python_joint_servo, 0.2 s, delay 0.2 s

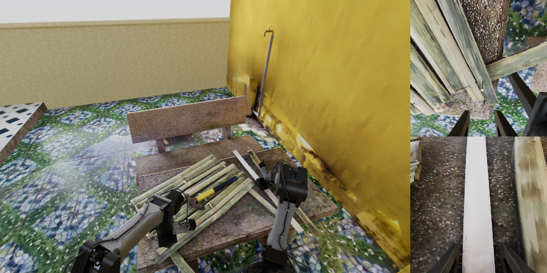R joints -35 113 59 3 -27 -32, 416 -455 14, 71 6 -70, 9 -100 0, 50. L joints -41 81 61 -69 0 48, 178 109 106, 1 0 -100, -100 -1 -1, 32. Camera -226 77 901, 78 -23 -59, -29 -96 0
right.servo_j([-0.617, 1.981, 1.029, 0.045, -0.478, -0.553])
right.gripper.move(0.050)
left.servo_j([-0.716, 1.416, 1.073, -1.210, 0.006, 0.844])
left.gripper.move(0.032)

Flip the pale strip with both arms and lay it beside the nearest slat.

right.servo_j([-0.616, 1.980, 1.030, 0.055, -0.496, -0.555])
right.gripper.move(0.045)
